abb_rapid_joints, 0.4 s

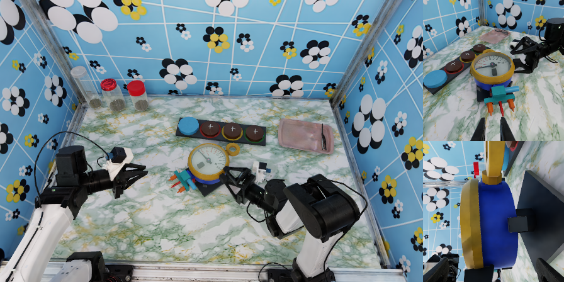R joints 24 105 14 82 -29 87, 301 -84 90, 60 79 -13, -9 -10 -99, 89. L joints 3 55 38 -21 59 34, 254 172 215, 44 -84 -33, -89 -46 0, 15. Camera -93 -31 884, 56 1 -83, 2 -100 1
T_ROB_R: MoveAbsJ [24.0,105.1,14.3,82.3,-29.2,86.6], vmax, fine, tool0;
T_ROB_R: g_MoveTo 88.9;
T_ROB_L: MoveAbsJ [2.7,55.1,37.7,-20.6,59.1,34.4], vmax, fine, tool0;
T_ROB_L: g_MoveTo 15.1;

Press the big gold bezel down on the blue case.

T_ROB_R: MoveAbsJ [28.4,110.4,20.1,85.3,-24.0,88.1], vmax, fine, tool0;
T_ROB_R: g_MoveTo 89.6;
T_ROB_L: g_MoveTo 15.2;
